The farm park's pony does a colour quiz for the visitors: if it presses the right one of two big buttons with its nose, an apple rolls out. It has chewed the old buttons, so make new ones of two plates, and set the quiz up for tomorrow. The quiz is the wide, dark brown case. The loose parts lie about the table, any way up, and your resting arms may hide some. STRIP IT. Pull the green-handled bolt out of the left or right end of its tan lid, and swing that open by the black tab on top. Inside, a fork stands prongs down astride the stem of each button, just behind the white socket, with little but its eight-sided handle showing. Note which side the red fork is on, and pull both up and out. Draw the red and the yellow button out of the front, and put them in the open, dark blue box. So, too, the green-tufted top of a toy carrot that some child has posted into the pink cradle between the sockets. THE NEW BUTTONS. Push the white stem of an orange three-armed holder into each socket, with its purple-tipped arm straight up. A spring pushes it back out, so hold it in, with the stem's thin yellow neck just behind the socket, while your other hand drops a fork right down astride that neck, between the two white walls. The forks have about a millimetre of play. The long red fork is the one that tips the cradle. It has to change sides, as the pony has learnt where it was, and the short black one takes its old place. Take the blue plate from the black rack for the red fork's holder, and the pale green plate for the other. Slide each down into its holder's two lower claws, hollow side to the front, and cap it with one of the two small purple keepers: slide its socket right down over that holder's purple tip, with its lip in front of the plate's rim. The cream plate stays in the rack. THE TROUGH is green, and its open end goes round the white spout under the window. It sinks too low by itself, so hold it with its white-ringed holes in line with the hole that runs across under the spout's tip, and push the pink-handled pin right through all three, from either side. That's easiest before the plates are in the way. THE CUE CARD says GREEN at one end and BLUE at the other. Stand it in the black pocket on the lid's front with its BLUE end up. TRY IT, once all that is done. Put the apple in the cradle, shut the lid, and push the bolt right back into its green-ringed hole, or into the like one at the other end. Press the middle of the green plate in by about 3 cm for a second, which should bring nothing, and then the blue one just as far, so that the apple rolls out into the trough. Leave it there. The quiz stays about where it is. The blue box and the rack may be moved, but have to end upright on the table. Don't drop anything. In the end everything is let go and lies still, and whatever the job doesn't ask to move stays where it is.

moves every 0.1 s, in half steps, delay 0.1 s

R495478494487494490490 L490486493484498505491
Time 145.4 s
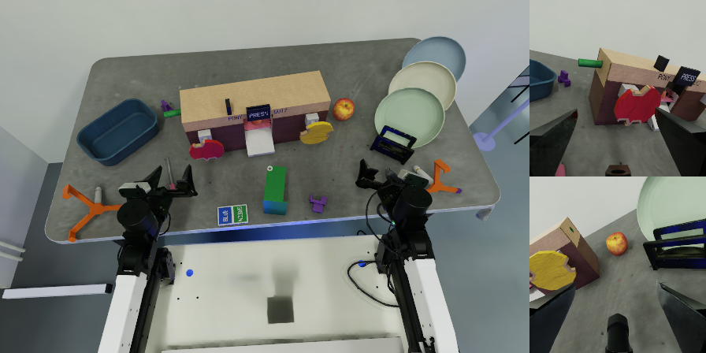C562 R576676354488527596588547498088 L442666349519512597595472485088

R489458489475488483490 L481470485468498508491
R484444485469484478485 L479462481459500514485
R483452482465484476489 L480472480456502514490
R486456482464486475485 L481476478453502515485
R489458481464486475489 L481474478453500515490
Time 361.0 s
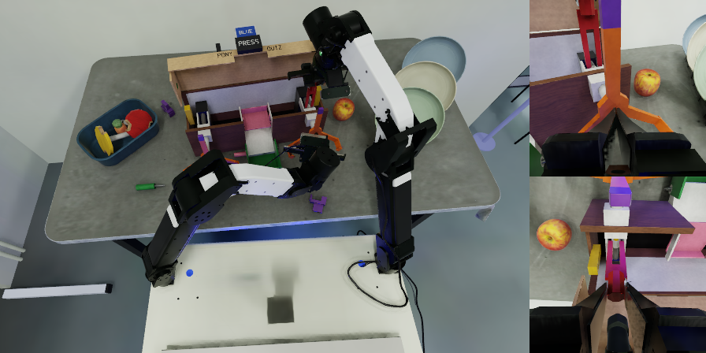C562 R533651403491592538402498481017 L539677382520527594598502479000

L491496506
L492496504
L494496505
L492496504
L492496504
R499506502 L492498504
R499512502 L492496504
R500514503 L494496505
R500510503 L495496504
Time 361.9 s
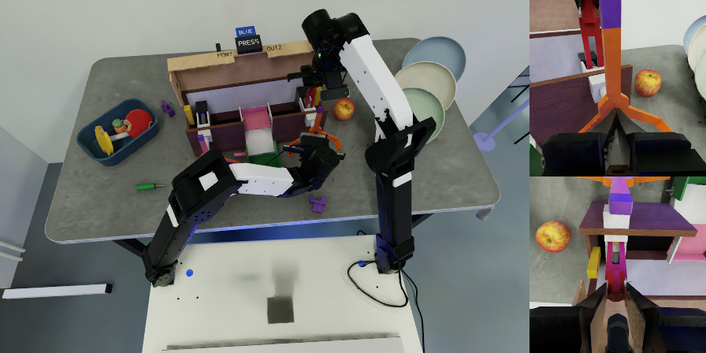C562 R533654403492592537402499481017 L538677382520527594598502479000

R500510500 L493498502
R500512500 L493498502
R500508500 L493496502
R501506498 L493496502
R501508498 L493498502
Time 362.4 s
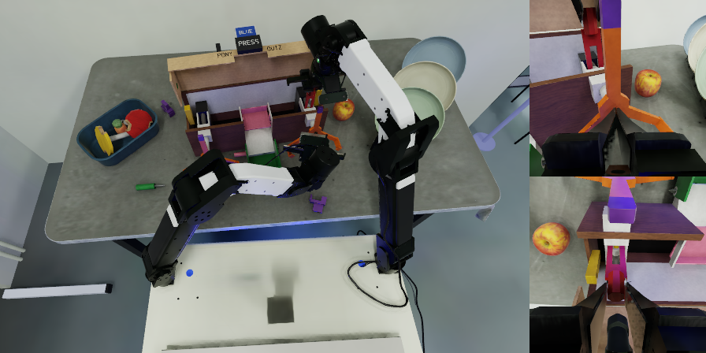C562 R533657403492592537402499481017 L538677382520527594598502479000

R500506500 L493498502
R500508500 L493498502
R498510499 L493498502
R498510499 L495496504
R500508500 L493498502
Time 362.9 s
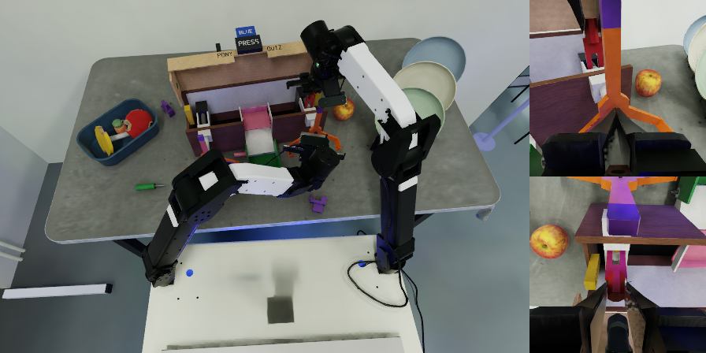C562 R533660403492592537402499481017 L538677382520527594598502479000

R500510500 L493498502
R498508499 L493498502
L493498502
R501496498 L493498502
R501494498 L493498502
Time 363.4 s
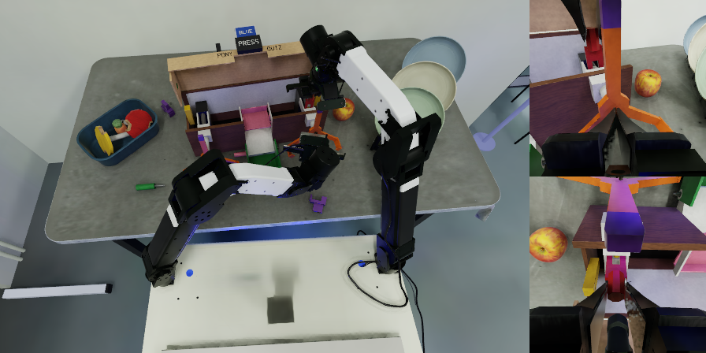C562 R533662403492592537402499481017 L538677382520527594598502479000

R498494499 L495496504
L495498504
L493498502
L493496502
L493498502
R501500496 L494498498
R502500491 L495498494
R500500493 L497498490
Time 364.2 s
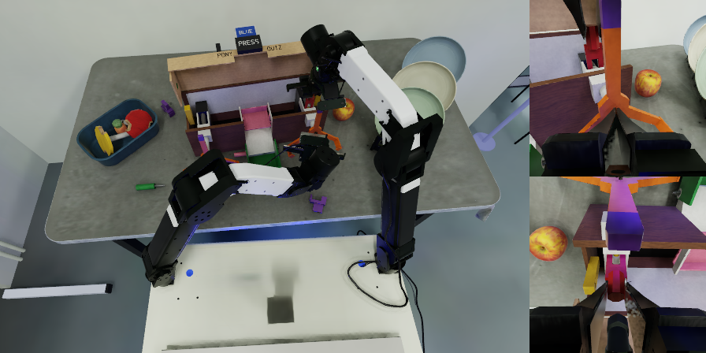C562 R533661403491592539402499481017 L538677382520527594598502479000

R501502496 L498498486
R501504496 L500498487
R500504497 L500498490
R501504498 L502498491
L502498491
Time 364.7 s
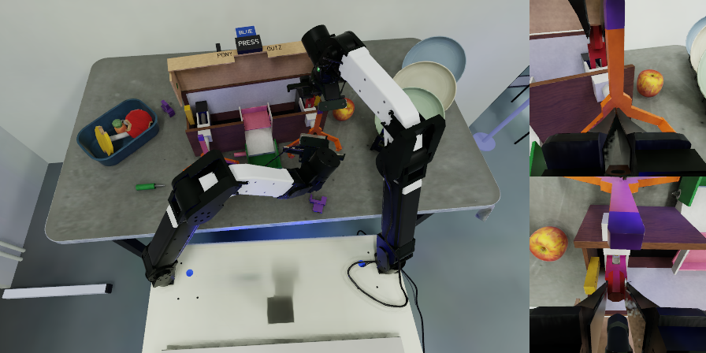C562 R534661402491592539402499481017 L538677382518527595598503481000

L503498492
L503500492
L502500494
L504500495
L504500498
L504500498
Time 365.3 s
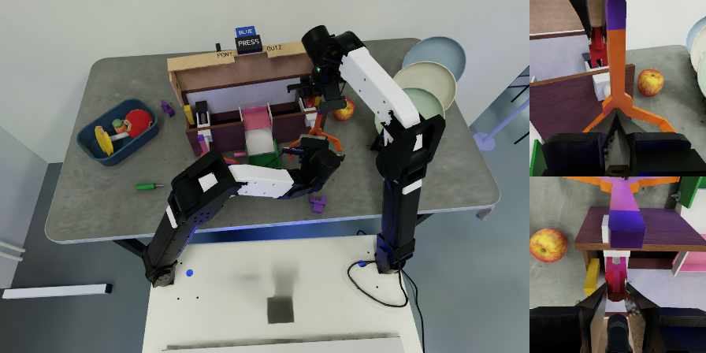C562 R534662402491592538402499481017 L537677381517527595598503481000

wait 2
R500506500
R500512500501500498490
R499508502
R500504503
R500506503
R500504503
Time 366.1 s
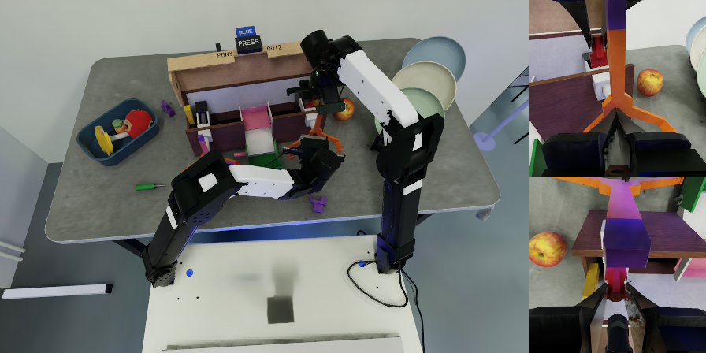C562 R534665402492593537402499481017 L538677381517527595598503481000

R500504503
R500504503
R500504503
R500504503
R500506503
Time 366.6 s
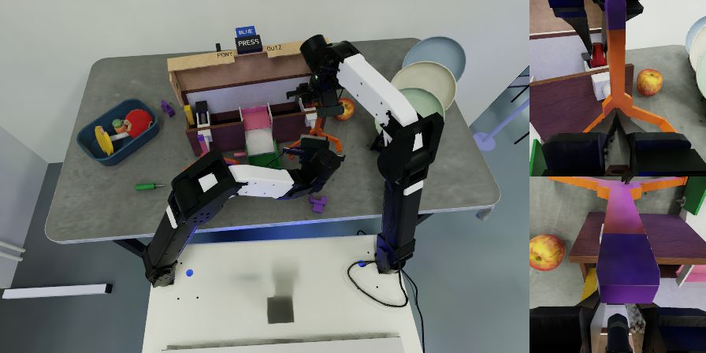C562 R534667402492592537402499481017 L538677381518527595598503481000

R500506503
R502506501
R502506501
R500506500
R499506502
